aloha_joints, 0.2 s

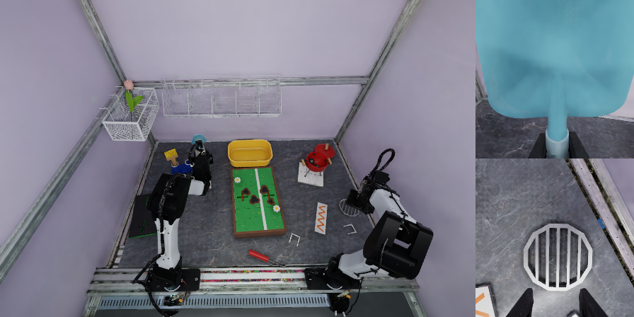R joints -30 85 53 -36 0 0, 279 -467 68, 32 -18 -93, -51 -86 -1, 37. L joints -15 120 60 58 -28 1, 551 243 153, 97 23 -4, 23 -97 -2, 19. Camera -118 54 877, 64 0 -77, -1 -100 -1
[-0.259, 2.088, 1.048, 1.009, -0.490, 0.012, 0.20, -0.526, 1.478, 0.916, -0.636, -0.003, 0.000, 0.40]

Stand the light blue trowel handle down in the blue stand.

[-0.252, 2.100, 1.063, 1.056, -0.501, 0.015, 0.00, -0.533, 1.478, 0.919, -0.657, 0.001, 0.002, 0.39]
